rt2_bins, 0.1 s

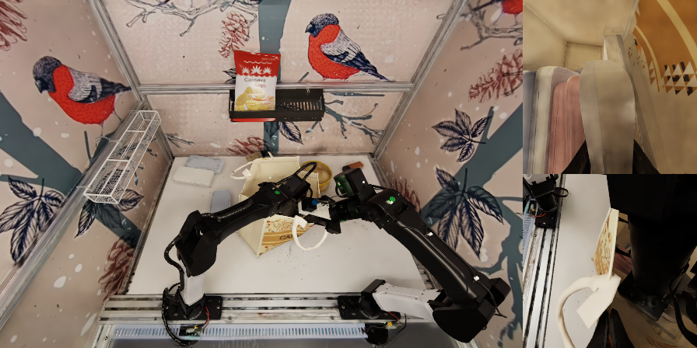R 194 -79 276, 12 70 -70, 99 -4 13, 4. L 299 -57 150, 33 -32 -89, -69 -72 0, 31. Camera -124 58 887, 64 1 -77, 0 -100 -1

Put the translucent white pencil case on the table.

0 128 128 128 128 128 128 255 127 128 128 131 127 131 137
